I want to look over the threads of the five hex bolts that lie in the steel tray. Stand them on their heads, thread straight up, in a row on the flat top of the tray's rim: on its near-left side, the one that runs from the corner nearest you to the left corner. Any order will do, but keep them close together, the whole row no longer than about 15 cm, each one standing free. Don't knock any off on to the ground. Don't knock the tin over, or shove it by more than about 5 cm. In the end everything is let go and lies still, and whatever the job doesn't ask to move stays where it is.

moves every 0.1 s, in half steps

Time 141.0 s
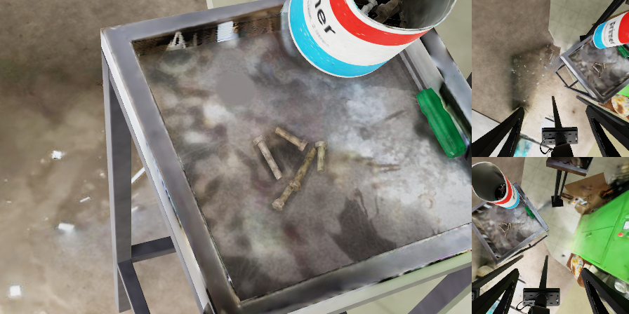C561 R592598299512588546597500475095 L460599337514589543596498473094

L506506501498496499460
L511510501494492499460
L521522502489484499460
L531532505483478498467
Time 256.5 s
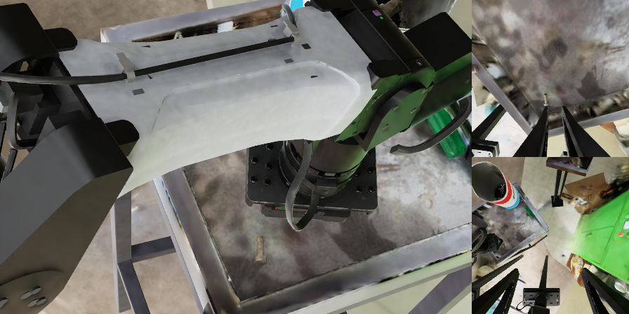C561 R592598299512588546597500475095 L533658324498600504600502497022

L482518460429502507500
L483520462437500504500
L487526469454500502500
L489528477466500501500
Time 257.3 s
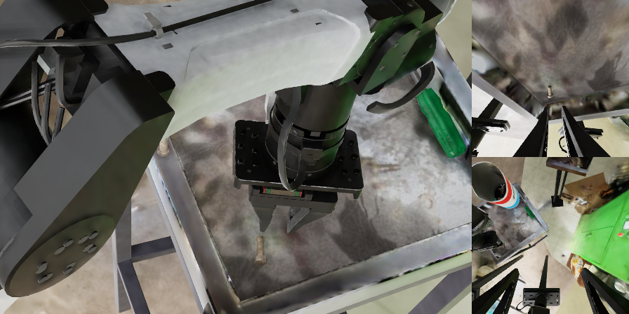C561 R592598299512588546597500475095 L531661321497597477600502497022

L497518492487500503500
L497518492487500503500
L497518492487500503500
L499518493487498503500
L499518493489498504500
L500514496490498502500
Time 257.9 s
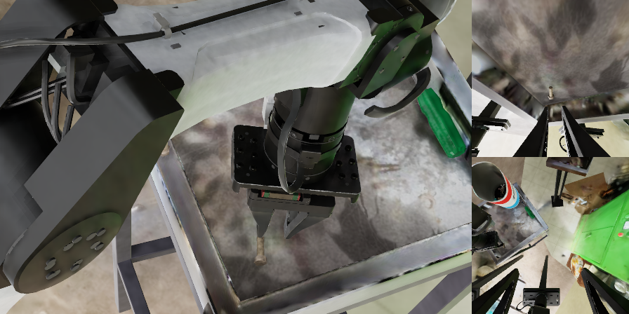C561 R592598299512588546597500475095 L530662320496597474600503496022

L501506498494500499500
L501504498
L501506498
L501504498
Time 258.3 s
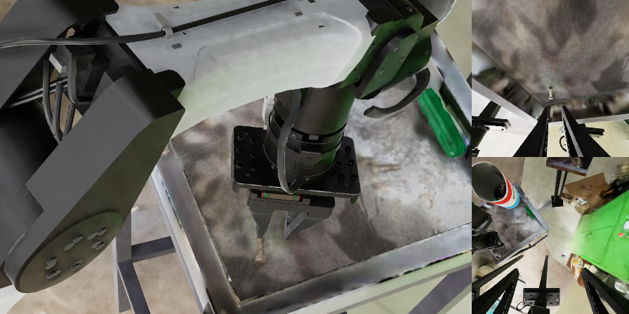C561 R592598299512588546597500475095 L530662320496596474600503496022

L501506498
L501506498
L501504498
L501504498
L501506498
L501506498
L504514502496496496500
L506524505497494492500
L501534507497494492500
L498536508497494492500
L503530508497494492500
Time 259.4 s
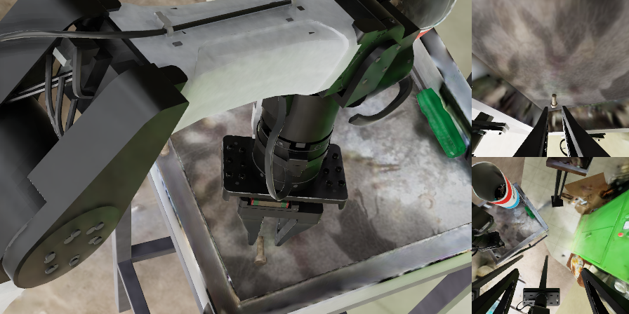C561 R592598299512588546597500475095 L529667320497596473600503498022

L505526507500494491500
L509522504499494493500
L508518502499496493500
L505510503500496496500
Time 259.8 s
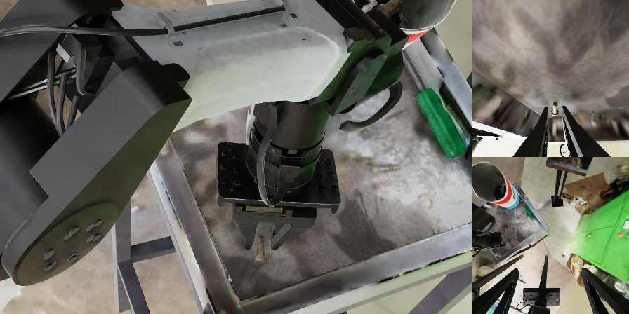C561 R592598299512588546597500475095 L528670320498596473600501499022

L499510502
L499506502
hold
L502500505
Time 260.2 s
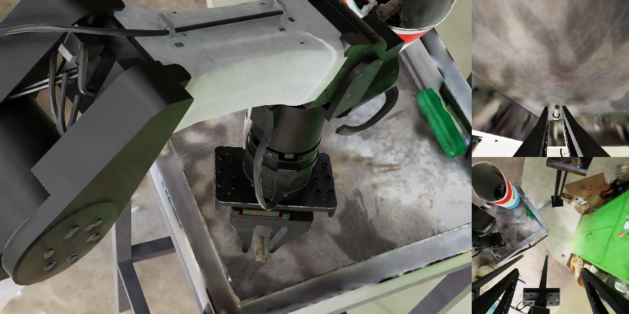C561 R592598299512588546597500475095 L528671320498596473600502499022

L503498504
L503498504
L503498504
L504498502
hold
L504498502
L504498502
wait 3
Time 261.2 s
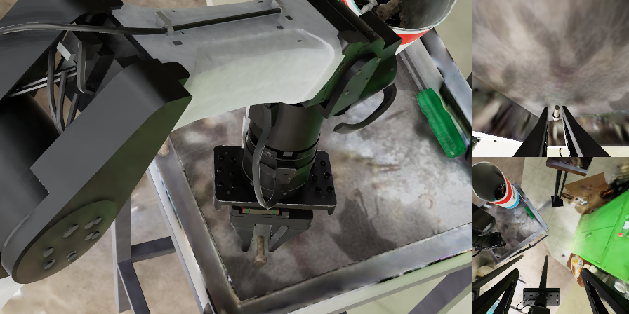C561 R592598299512588546597500475095 L528671320499596472600501500022

hold
hold
hold
L502500501
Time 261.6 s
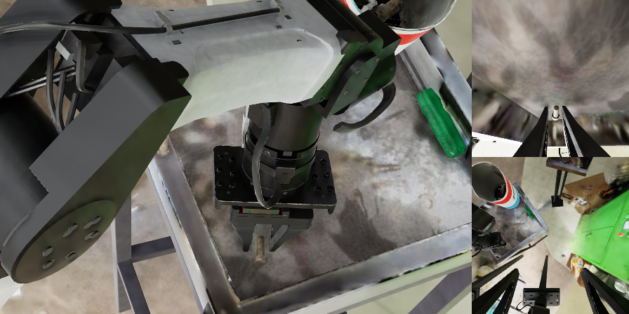C561 R592598299512588546597500475095 L528671320500596472600501501022

L502502501
L500504500
L500504500
L500504500500500500478
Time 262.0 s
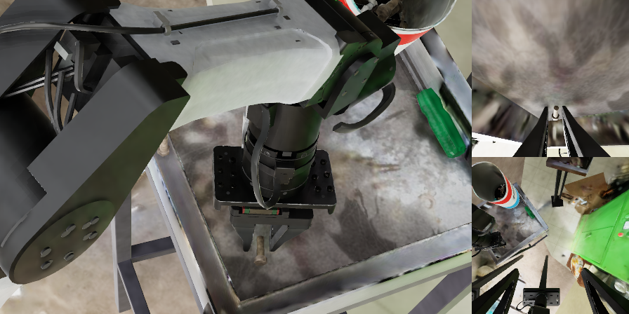C561 R592598299512588546597500475095 L529671320501596472600499501015

L500504500499500502478
L498504499499500502492
L496504500500500504495
L494504499500500504495
L495504497500500504495
